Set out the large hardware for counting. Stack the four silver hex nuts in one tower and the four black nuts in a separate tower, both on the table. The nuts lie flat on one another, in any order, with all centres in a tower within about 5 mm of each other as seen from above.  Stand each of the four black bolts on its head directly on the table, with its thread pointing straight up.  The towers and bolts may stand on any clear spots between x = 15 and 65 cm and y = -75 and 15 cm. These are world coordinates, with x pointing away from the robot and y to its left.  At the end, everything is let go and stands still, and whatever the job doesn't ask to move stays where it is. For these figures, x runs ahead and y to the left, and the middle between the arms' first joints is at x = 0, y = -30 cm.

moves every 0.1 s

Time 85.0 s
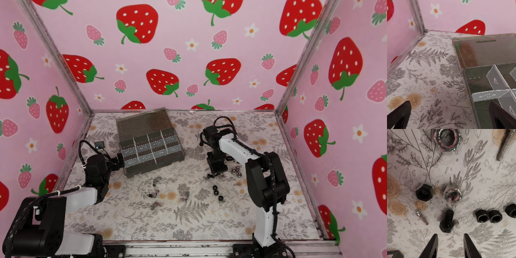C550 R524711359492599493521495402033 L403696378478538590597502523095

R496492501505515514500
R495494506505510509500
R495495508506507507500
R495492511507505506500
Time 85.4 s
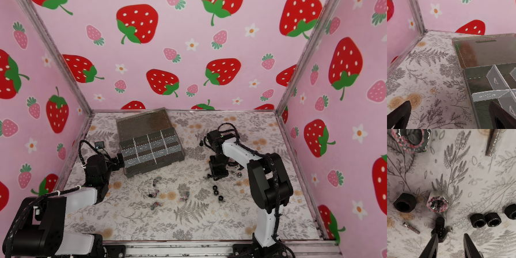C550 R524715356487599491513493401033 L403696378478538590597502523095

R495493511506504505500
R496491512506504505500
R496491512506503505500
R497491510505503504500
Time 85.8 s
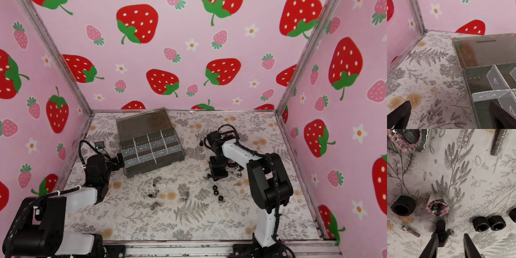C550 R524717356486599492512494401033 L403696378478538590597502523095

R497491509505503504500
R497490509505503504500
R497490509504503504500
R497489509504503504500
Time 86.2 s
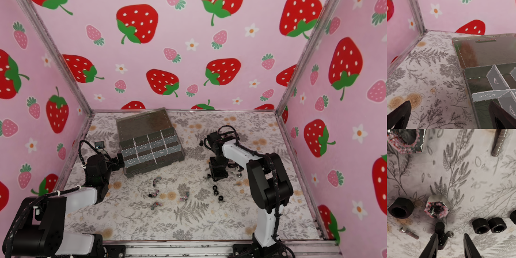C550 R524717356486599493512494401033 L403696378478538590597502523095

R497488510505503504500
R497488510505503504500
R497488510505503504500
R497488509504503504500
R497488509504503504500
R498488508504503503500
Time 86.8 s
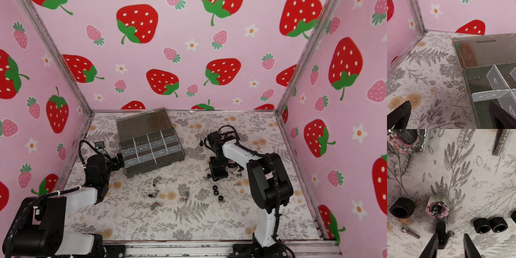C550 R524717357485599493512494401033 L403696378478538590597502523095

R497488508504502503500
R497489508504502503500
R497488508504502503500
R497488508504502503500
R497488508504502503500
R497488508504502503500
R497488508504502503500
R497489508504502503500
R497489508504501503500
R497490507504501502500
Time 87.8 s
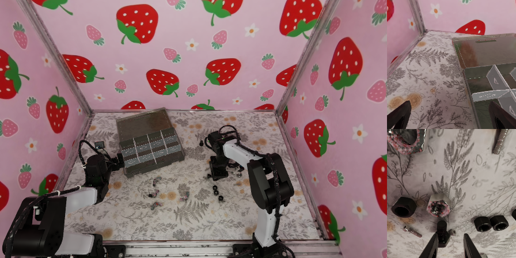C550 R524717357484599493510495401033 L403696378478538590597502523095

R498491507504500502500
R498491506504500501500
R498491506504500501500
R498492505503500501500
R498492505503500501500
R498493505503500501500
R498493505503500501500
R498493505503500501500
R498493505503500501500
R498492505503500501500
R498493505503500501500
R498494504
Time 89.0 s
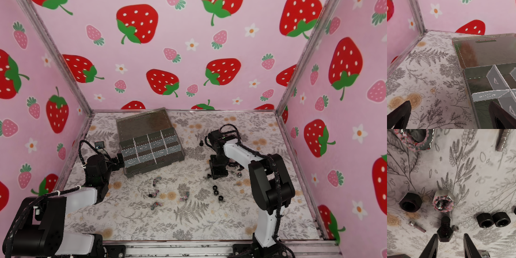C550 R523715358483598496509497400033 L403696378478538590597502523095

R499497502
R499498502
R499498502
R499498502
R499498501
R499498501
R499498501
R500498501
R500498501
R500498501
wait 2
R500502502500498500500
R499505503500497500500
R499506503500496500500
R500510502500495500500
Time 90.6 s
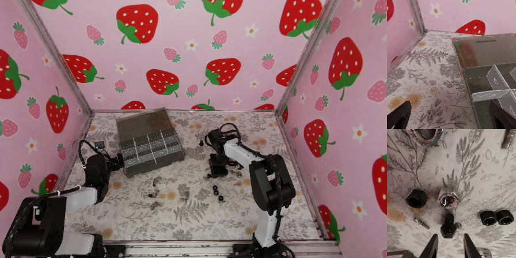C550 R523714359482598498510499401033 L403696378478538590597502523095

R501513502499494500500
R501515501498495500500
R501517500498496499500
R501520498497497499500
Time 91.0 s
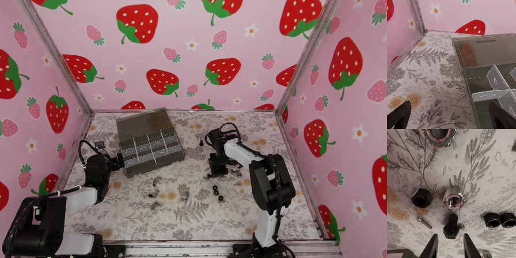C550 R523715361482598499513501401033 L403696378478538590597502523095

R501520497496497499500
R502522495496498499500
R502522494496498498500
R502522493495498498500
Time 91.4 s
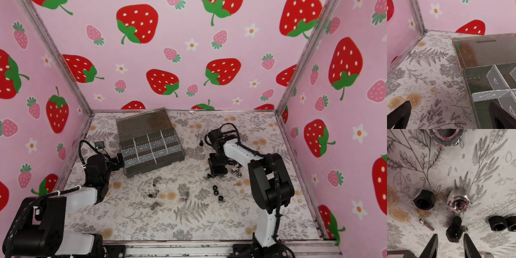C550 R522716362481598500514503401033 L403696378478538590597502523095

R503522492495498498500
R503522491495498498500
R503521491495498498500
R503520491495498498500
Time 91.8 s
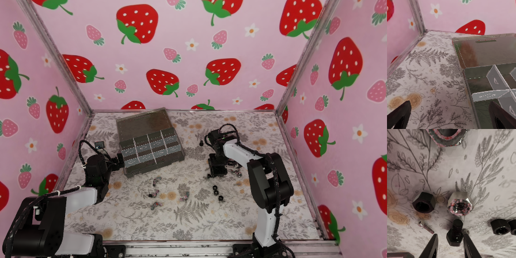C550 R522717362481598500514503401033 L403696378478538590597502523095

R503519491495498498500
R504519490494498498500
R504519490494498498500
R504519490494498498500
R504518490494498498500
R504518490494498498500
R504518490494498498500
R504518490494498498500
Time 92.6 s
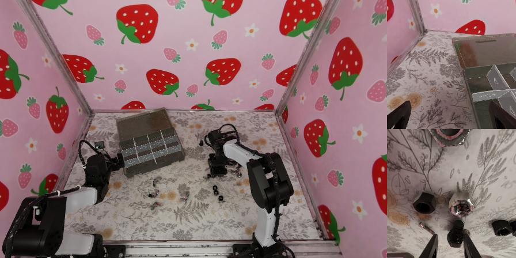C550 R522718362481598500514503401033 L403696378478538590597502523095

R504518490494498498500
R503515491495499498500
R502508494
R501502498
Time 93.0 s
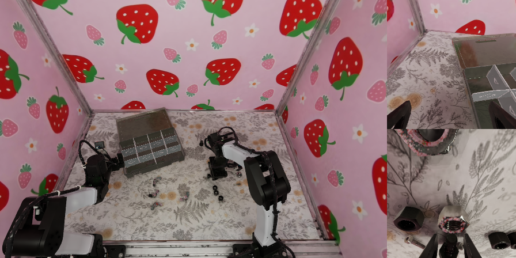C550 R523722360483598496515498401033 L403696378478538590597502523095

hold
hold
R500500499500500500483
R500500499500500500483
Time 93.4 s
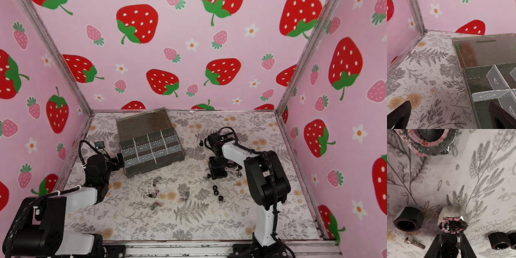C550 R523722360483598496515498401021 L403696378478538590597502523095

R500500500500500500491
hold
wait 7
R500500500500500501494
R500500500500500500494
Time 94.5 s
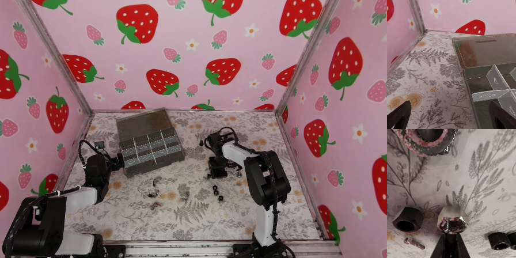C550 R523722360483598496515498401015 L403696378478538590597502523095

hold
hold
hold
hold
R500500500500500500494
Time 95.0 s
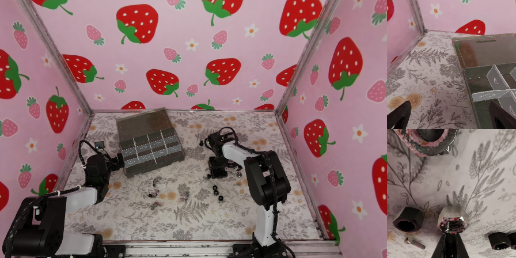C550 R523722360483598496515498401013 L403696378478538590597502523095

R500500500500500500494
R500500499500500500494
hold
hold
R498491504503500501490
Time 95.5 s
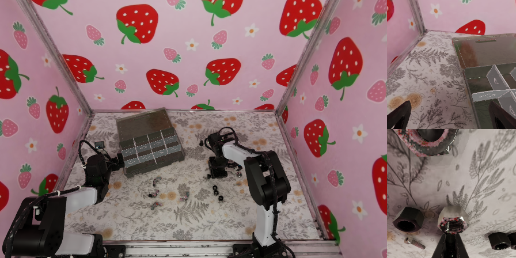C550 R523722360483598496515498401013 L403696378478538590597502523095

R496481509506500502490
R498477509506500502490
R500473509505500502490
R501461506504500501490
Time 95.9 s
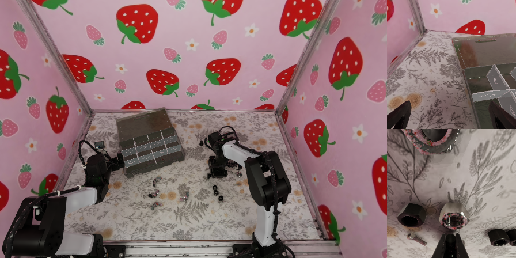C550 R523721360483598496515499401013 L403696378478538590597502523095

R502452503502500501490
R506448502502499497490
R512448501502498493490
R520459510504495485490
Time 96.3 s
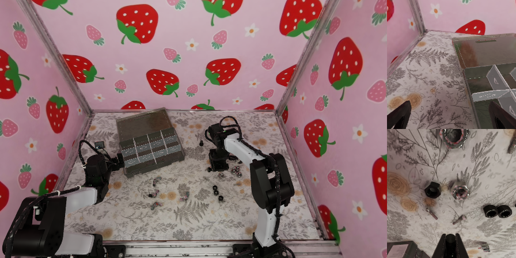C550 R523709362483599498516500401013 L403696378478538590597502523095

R527468518506492478490
R533478532509489471490
R538488540510486464490
R542494549514484459490
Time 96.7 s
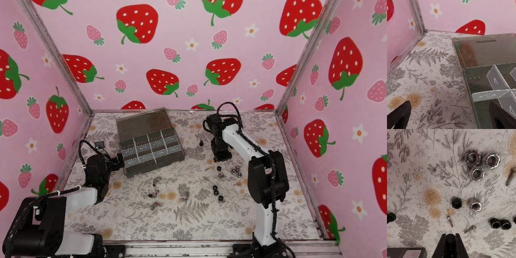C550 R532702374508599507526505404013 L403696378478538590597502523095

R543491556518482456490
R541484565525482455490
R538478575531482455490
R536477578536483457490
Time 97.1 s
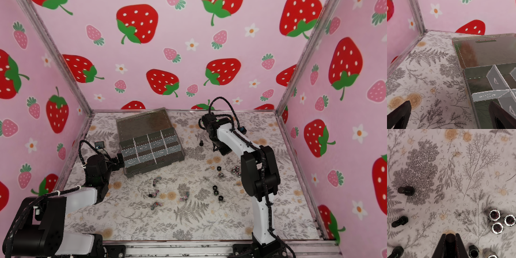C550 R543702390542586530546508412013 L403696378478538590597502523095

R535478577538484459490
R534483568537485462490
R532479566538486465490
R532480558535487469490
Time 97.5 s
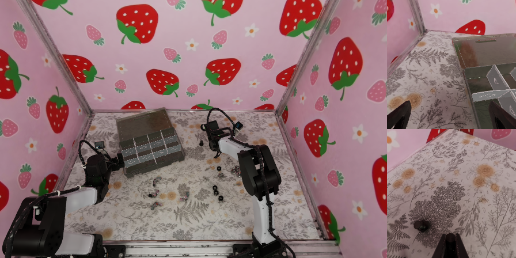C550 R553707405557559558567508426013 L403696378478538590597502523095

R530482552532488471490
R526493539524489474490
R523502528516491476490
R516499518511494483490
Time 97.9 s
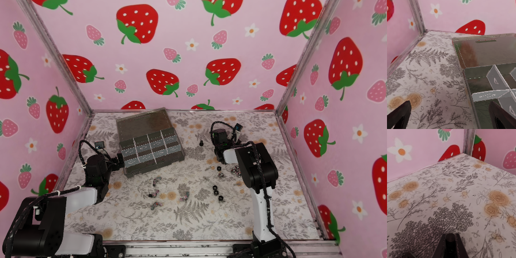C550 R561714413559539571577499436013 L403696378478538590597502523095

R508490512508497489490
R502485509508499495490
R501490507507500498490
R502496505507501499490
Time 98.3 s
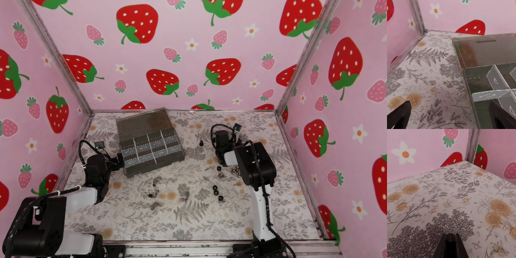C550 R562714415559534573579495439013 L403696378478538590597502523095

R502499503506502500490
R502499503506502500490
R502498503507502501490
R502500503506502501490
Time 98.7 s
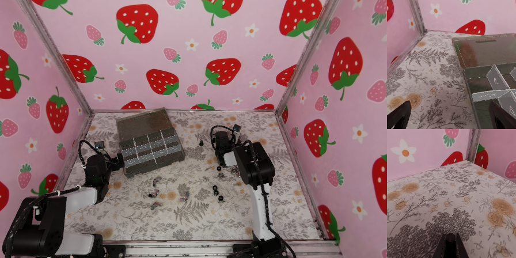C550 R562715415559532574579495439013 L403696378478538590597502523095

R502503502505502501490
R502505501504502501490
R502508501504502500490
R502507500503502500490
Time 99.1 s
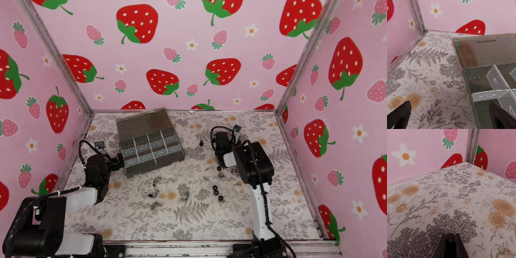C550 R562715416560530574578498438013 L403696378478538590597502523095

R502507500
R501508499
R501508499
R501507499
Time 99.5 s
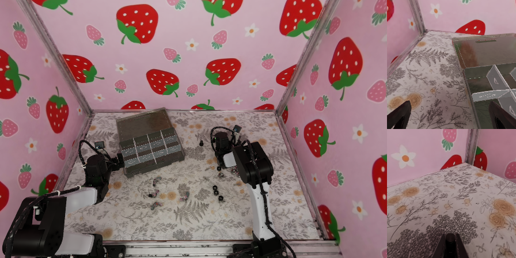C550 R562715416560529575578499438013 L403696378478538590597502523095

R501507499
R501507499
R501507499
R501507499
R501507499
R500507499
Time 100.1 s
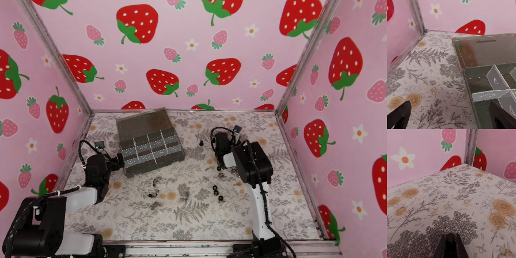C550 R562715416561528575578500437013 L403696378478538590597502523095

R500507499
R500507499
R500507499497499500490
R500507499497499500490
R500503499497499500525
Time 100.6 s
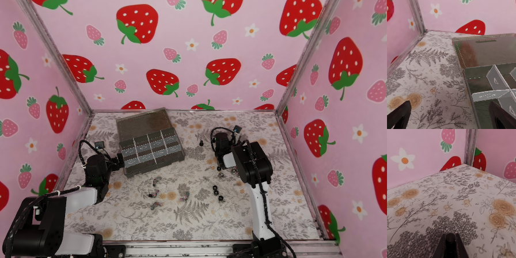C550 R562715416561527574577500437015 L403696378478538590597502523095

R500500499497499500524
R499488501500499501519
R498469506506499502500
R498464507507499503500
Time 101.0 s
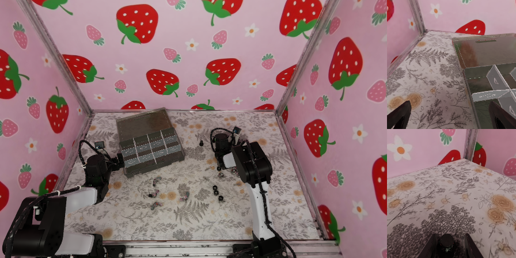C550 R563718415561531573578495437036 L403696378478538590597502523095

R498461507507499503500
R496454503505498504500
R494448500504497504500
R488454487497492508500
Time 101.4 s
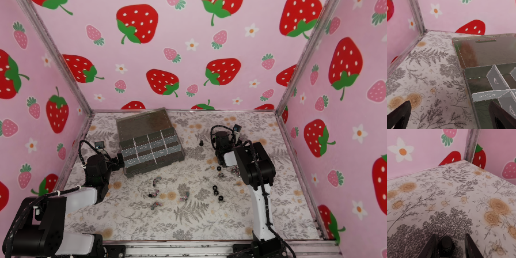C550 R562713414560534573579493439036 L403696378478538590597502523095

R481465474490488512500
R474479457483485516500
R467488447478482519500
R461494434473480521500
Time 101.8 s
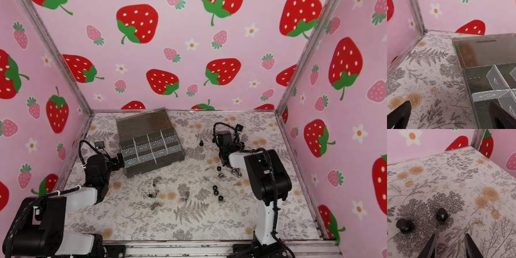C550 R557709401545554571587492451036 L403696378478538590597502523095

R458496425469478521500
R458495418466478520500
R458494413463477519500
R459495411462477516500
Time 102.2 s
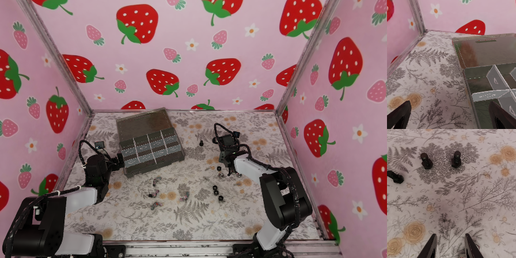C550 R545708377519582554596495473036 L403696378478538590597502523095

R461494410461477513500
R462490417463478510500
R463485426467478508500
R466486437472480506500
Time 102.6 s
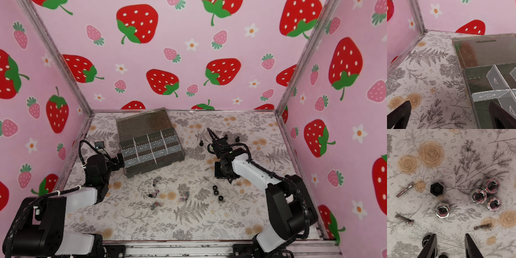C550 R534710353505598522600496495036 L403696378478538590597502523095

R470490444476481504500
R475497457481485503500
R479503468485488502500
R486507482491492502500
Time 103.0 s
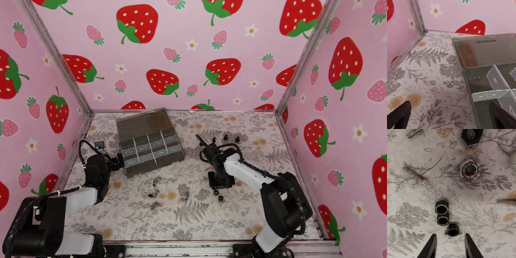C550 R528712340503600500599497510036 L403696378478538590597502523095

R489507493496495502500
R492504499500497503500
R494504500501498503500
R495502498502498503500
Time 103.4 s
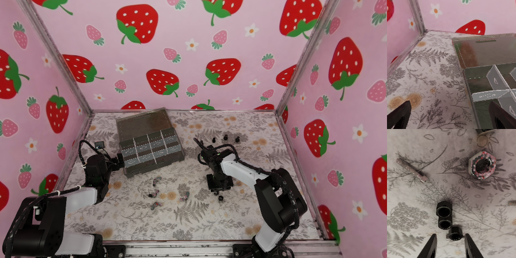C550 R527715339504600497599497512036 L403696378478538590597502523095

R495501498501498503500
R495498499501498503500
R494496500502498503500
R494495500502498503500
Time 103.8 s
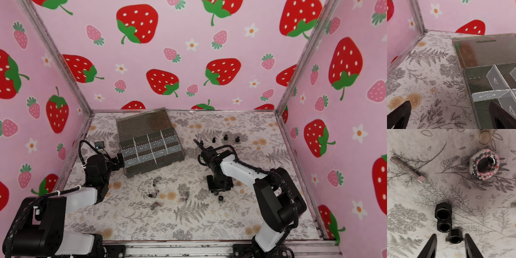C550 R527716338504600497599496512036 L403696378478538590597502523095

R495495499502499503500
R495495499501499503500
R495495499501498503500
R495494499502498503500
R495494499502499503500
R495494499502499503500
R495494499502499503500
R495494499502499503500
R495494499502499503500
R494493499501499503500
R494493499501499503500
R495493499502499503500
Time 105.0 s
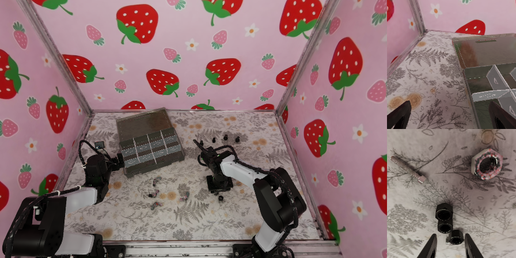C550 R527717338504600497599497513036 L403696378478538590597502523095

R496493500502499502500
R496493500502499502500
R496493500502499502500
R496493500502499503500
R496493500502499503500
R496493500502499502500
R497493500
R497493500502499502500
R497493500502499503500
R496493500502499503500
R495496501502501503500
R494498502502502502500
R494500502502503502500
R494503501501503502500
